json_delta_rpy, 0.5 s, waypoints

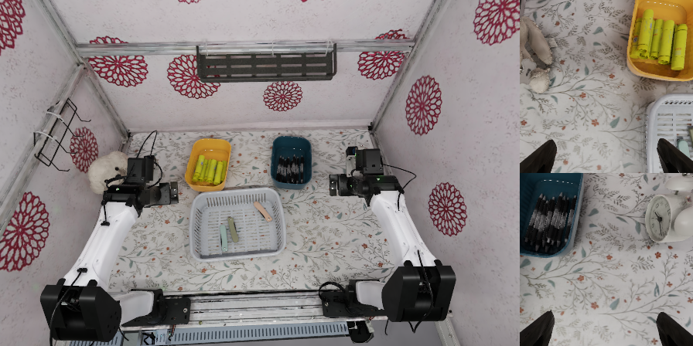R 339 -306 194, 56 0 -83, 1 -100 1, 91. L 323 298 192, 52 5 -85, 6 -100 -2, 91. Camera -113 1 951, 55 -3 -83, -4 -100 1

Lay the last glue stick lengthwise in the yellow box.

{"right": {"position": {"x": 0.0, "y": 0.1, "z": 0.1}, "grip": 1.00}, "left": {"position": {"x": 7.8, "y": -11.3, "z": 3.4}, "rotation": {"roll": -1.3, "pitch": -2.5, "yaw": -2.9}, "grip": 1.00}}
